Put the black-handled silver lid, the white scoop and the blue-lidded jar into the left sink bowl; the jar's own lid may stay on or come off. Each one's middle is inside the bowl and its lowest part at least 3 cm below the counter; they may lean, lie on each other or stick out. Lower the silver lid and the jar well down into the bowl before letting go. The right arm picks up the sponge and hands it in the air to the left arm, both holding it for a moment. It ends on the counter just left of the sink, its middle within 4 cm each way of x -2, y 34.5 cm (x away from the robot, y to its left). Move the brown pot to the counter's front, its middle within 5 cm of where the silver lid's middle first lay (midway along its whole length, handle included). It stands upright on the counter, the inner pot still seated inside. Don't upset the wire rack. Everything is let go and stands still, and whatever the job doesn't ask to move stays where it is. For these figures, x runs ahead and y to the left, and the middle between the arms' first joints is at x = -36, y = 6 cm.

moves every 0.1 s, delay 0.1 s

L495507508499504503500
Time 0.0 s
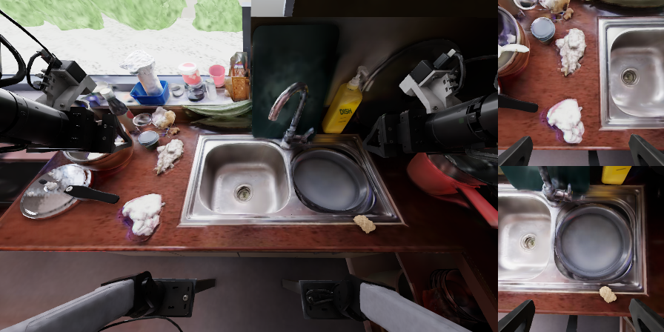C556 R572561308501587549600499501092 L425562310499588548600501500092

L491513516499508506500
L485521526498513509500
L481525532497516511500
L478525535498518512500
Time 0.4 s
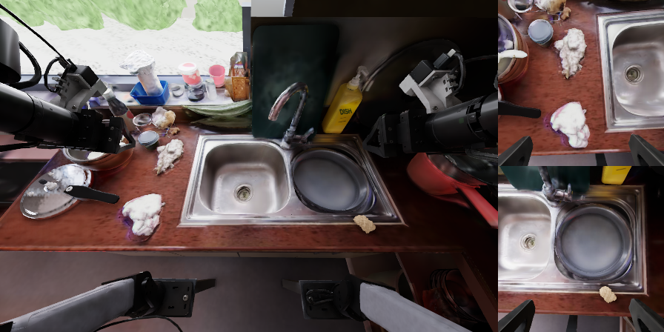C556 R572561308501587549600499501092 L424566314499589546600505492092

L478524536499520513500
L478524535499520513500
L478524534499520514500
L478526534499520513500
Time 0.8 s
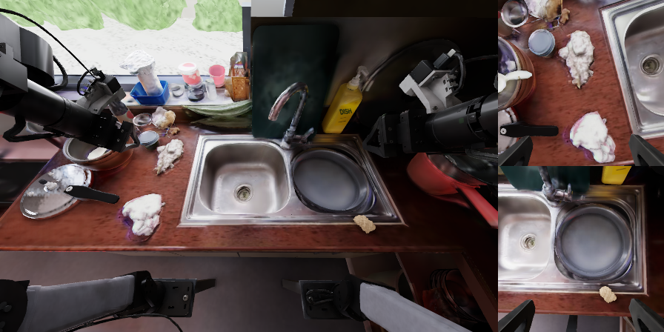C556 R572561308501587549600499501092 L417576326497590543595517472092

L478526534498520513500
L479524531498518512500
L479523531498518512500
L479519532499518512500
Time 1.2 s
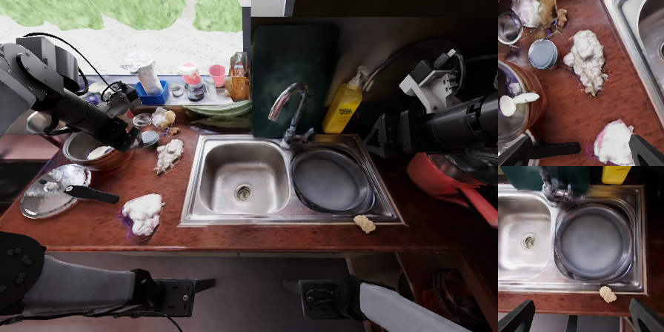C556 R572561308501587549600499501092 L412586335495592539586524455092

L477517535500519512500
L476516537500520512500
L475516537499521513500
L475517537499521513500
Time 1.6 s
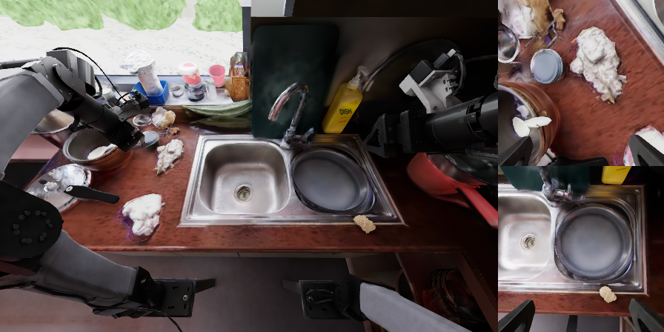C556 R572561308501587549600499501092 L406594345493593537573530439092

L476518536498521512500
L477520534498520512500
L478523531498518510500
L480527528498515509500
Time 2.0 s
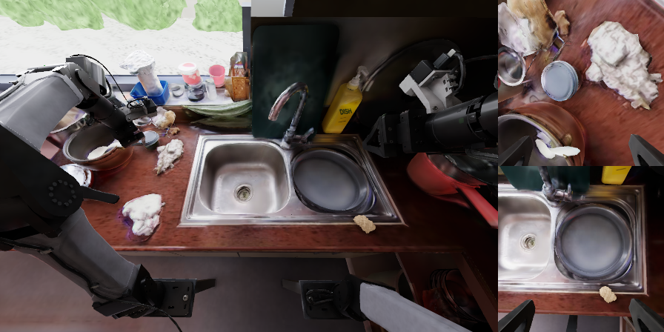C556 R572561308501587549600499501092 L400602356490593536557535425092

L482526526498513507500
L486518519499509506500
L488515515500506504500
L490513511501503503500
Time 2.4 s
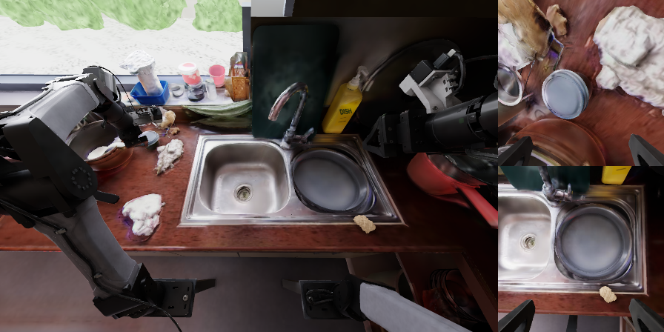C556 R572561308501587549600499501092 L397611362489593534547535419092

L491514512
L492516510
L492516508
L493515506
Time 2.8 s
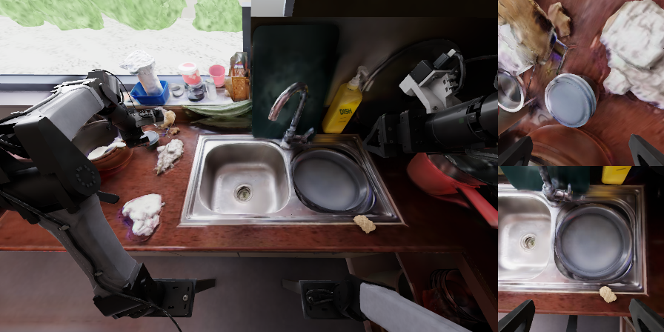C556 R572561308501587549600499501092 L396614365488592536545538419092

L494514505
L494514504
L494514503
L494514503
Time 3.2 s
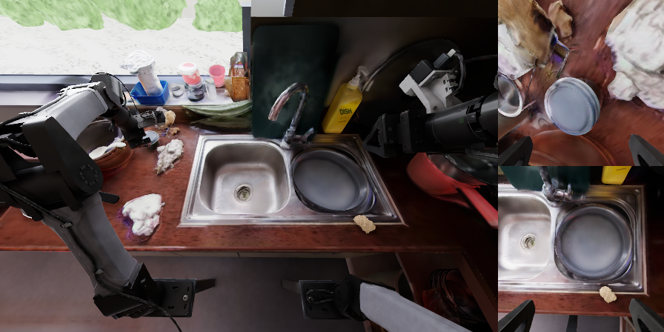C556 R572561308501587549600499501092 L395616367488592537545538420092

L495512501
L495511500
L495508499
L496508499
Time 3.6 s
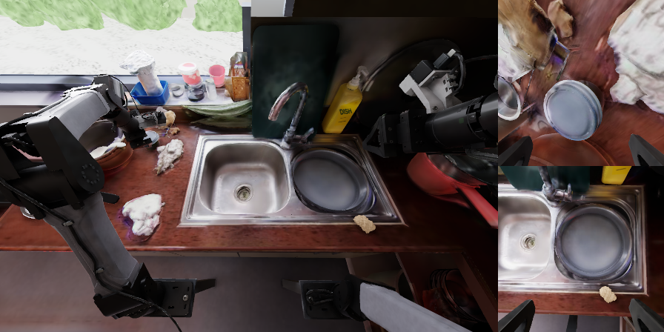C556 R572561308501587549600499501092 L395617367488592537545539420092

L496508499
L496508498
L496507498
L497503499
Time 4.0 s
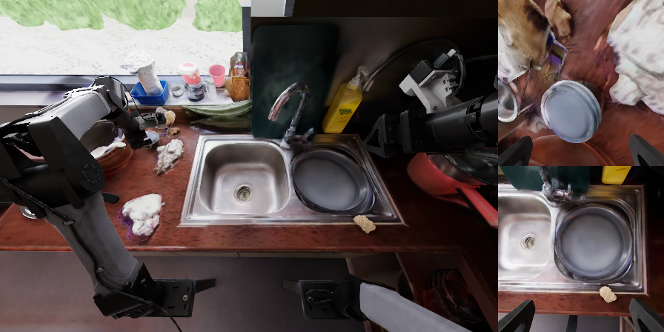C556 R572561308501587549600499501092 L395619367488593536545537419092

hold
hold
L501498501
L501498501
hold
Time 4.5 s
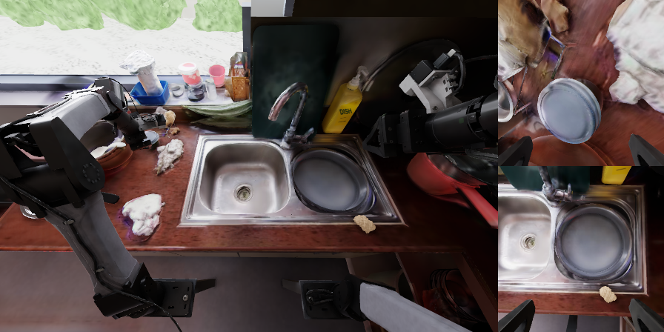C556 R572561308501587549600499501092 L394619367488593536545537419092

hold
hold
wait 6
L501500500497504503500
L501500502496508506500
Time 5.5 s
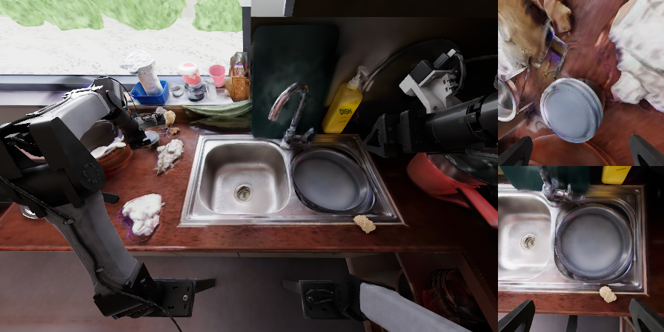C556 R572561308501587549600499501092 L394619367487593536545537419092

L501499504494512511500
L502500503491516514500
L504500504490518516500
L505500504489520517500
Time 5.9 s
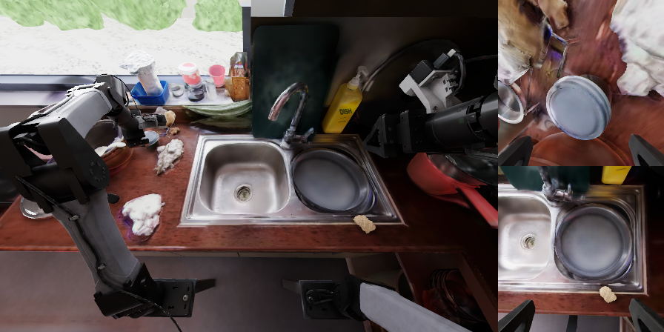C556 R572561308501587549600499501092 L393618370481592533530538412092

L504500502489519518500
L502500501488519518500
L501500499491514514500
L500500498494509509500
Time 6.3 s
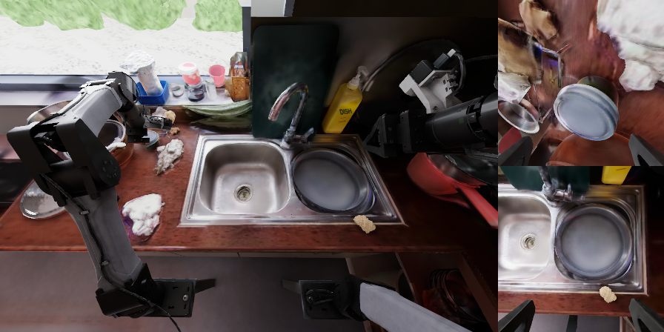C556 R572561308501587549600499501092 L394618372473591530508534406092

L500501496496505505500
L500501497497502503500
L501501497497501502500
L501501497
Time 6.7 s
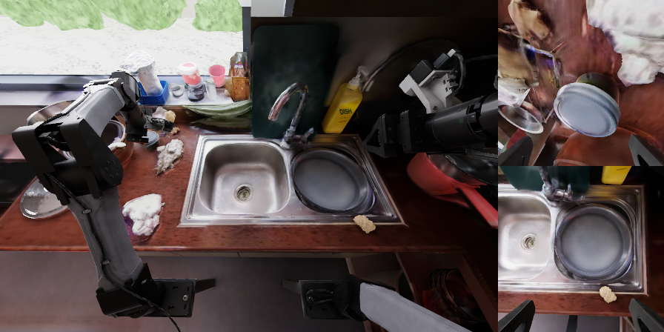C556 R572561308501587549600499501092 L393618372470591529504531405092

L498514501
L495527506497501500500
L491538508496500499500
L488543511496500499500
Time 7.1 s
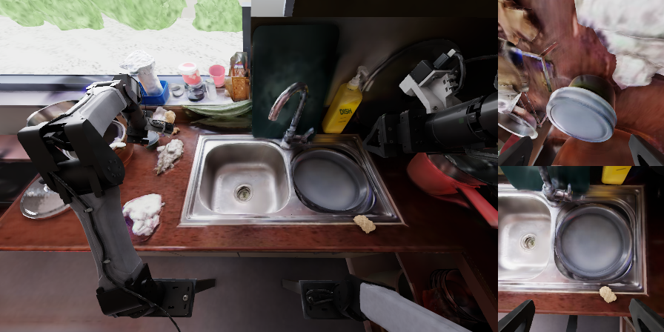C556 R572561308501587549600499501092 L393622372470592526503528404092

L488531510
L489518509500499499500
L490505506
L490498505503498500500
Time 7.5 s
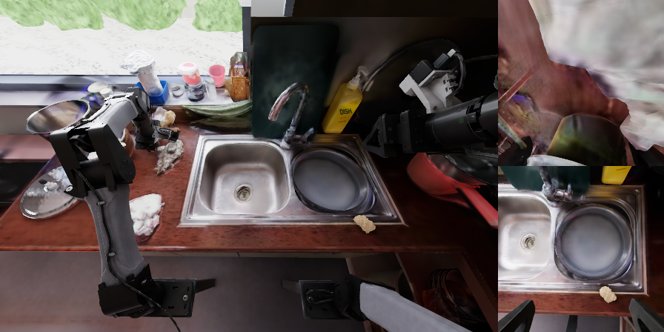C556 R572561308501587549600499501092 L392633374471593522502523403092

L492498500
L492499499
L493499499
L492499498
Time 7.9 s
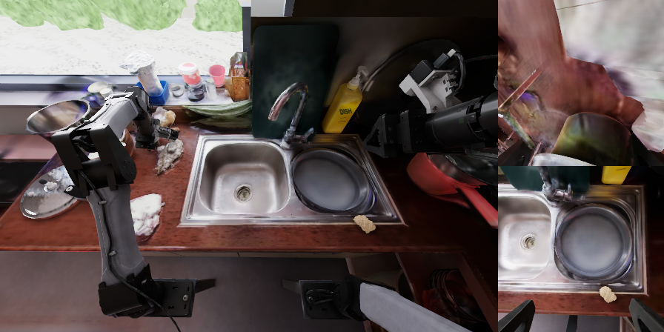C556 R572561308501587549600499501092 L392633375471593523502524403092

L494499498501499499460
L496499499501499499460
L499499500501500499460
L501499500501500500460
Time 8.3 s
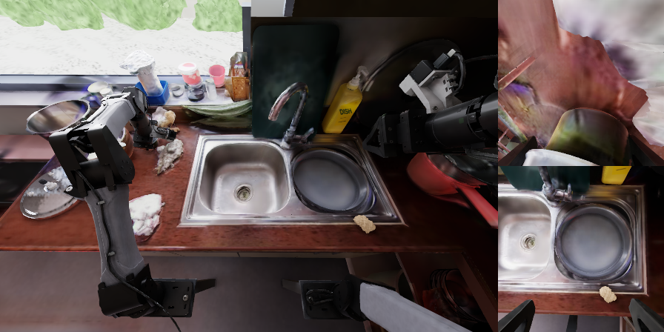C556 R572561308501587549600499501092 L390633375471593522504524403083

L501499500500500500460
L505489500
L509479501
L513468500
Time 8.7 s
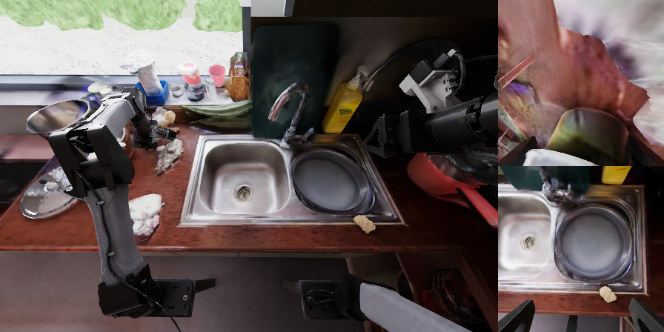C556 R572561308501587549600499501092 L390633374471593522504524403083

L516460501
L517465497
L519468494
L517472496
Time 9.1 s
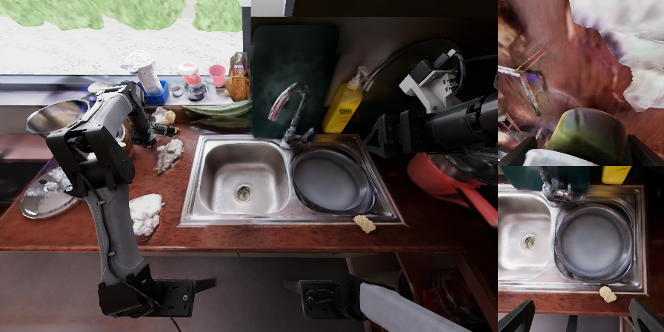C556 R572561308501587549600499501092 L392628373472594520503522403083

L513471498504499500490
L509470500505499501490
L508469502505499501490
L507469505506499501490
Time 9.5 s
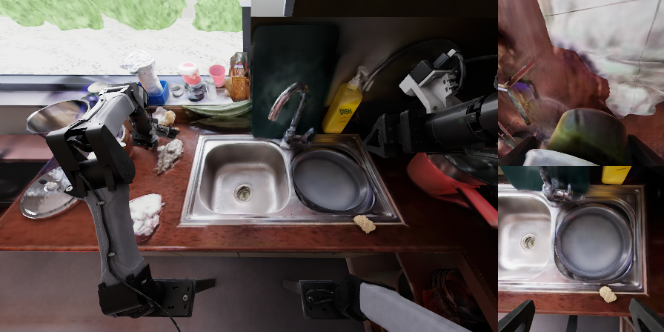C556 R572561308501587549600499501092 L393629371472594518503520402083

L507469506507499501490
L506471506506499501490
L504476505505499501490
L502488503
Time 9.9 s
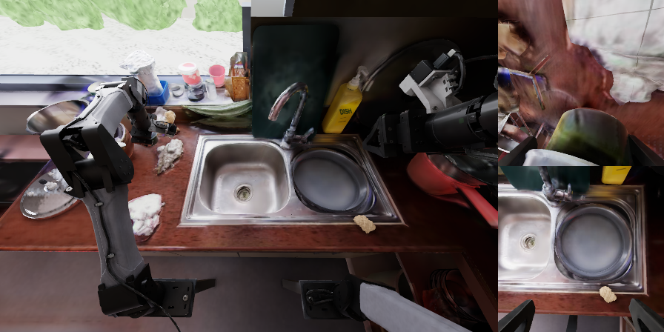C556 R572561308501587549600499501092 L395621373472593523504525403083

hold
L498505498
L498505499
L498505500
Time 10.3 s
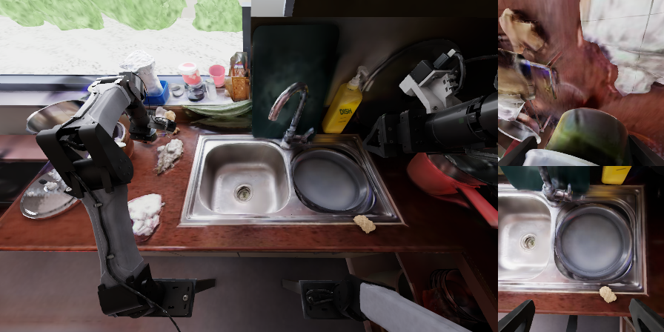C556 R572561308501587549600499501092 L396620373472593523505525403083

L498504501
L498504501
L498504501
L498506500
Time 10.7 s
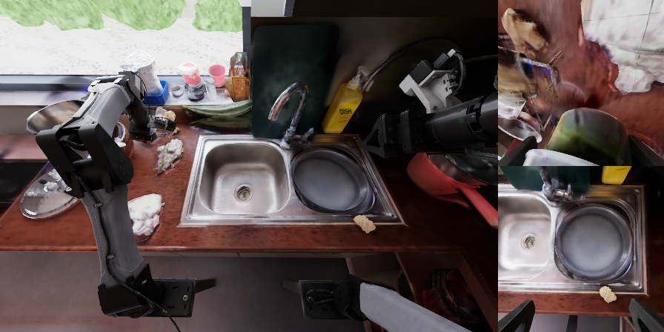C556 R572561308501587549600499501092 L395619373471593524505526404083

L499507499
L499506499
L499507499
L499507498
L499507498
L500507498
L500506499
L501506499
L508499488
L514491477499499500490
L520482467
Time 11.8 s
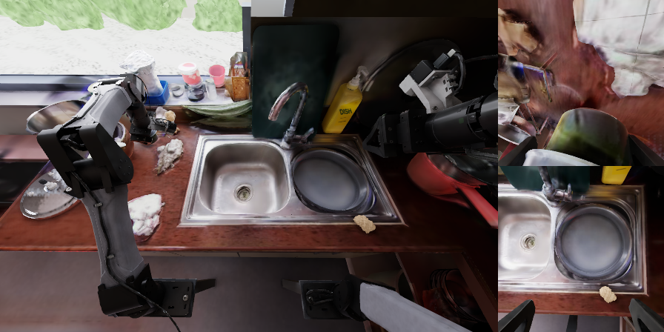C556 R572561308501587549600499501092 L396623370472594519505521402083

L523459471508498502490
L525448477513497503490
L526455477513496502490
L525465477512495502490
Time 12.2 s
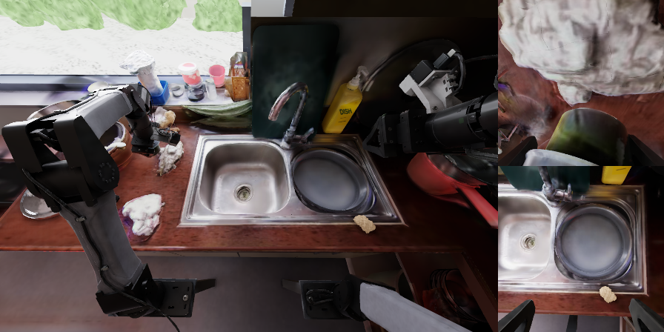C556 R572561308501587549600499501092 L404620355471595515507518402083

L524474474509495502490
L527478475508494502490
L531478477509493501490
L533478479509493501490
